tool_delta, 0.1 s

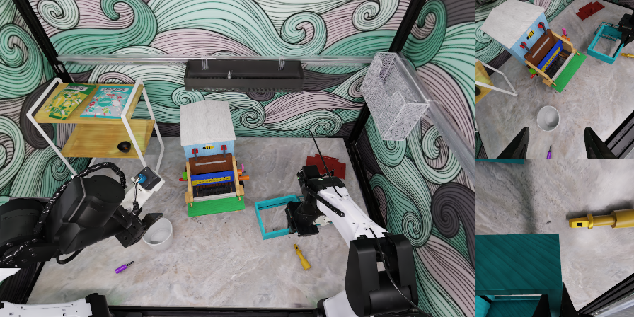R 163 785 375, -25 97 2, 22 8 -97, 7. L -193 513 299, 37 67 65, 70 25 -66, 56. Camera 885, 0 76 65, 100 0 0

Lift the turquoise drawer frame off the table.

R507533477500507486493 L499511526484494490505
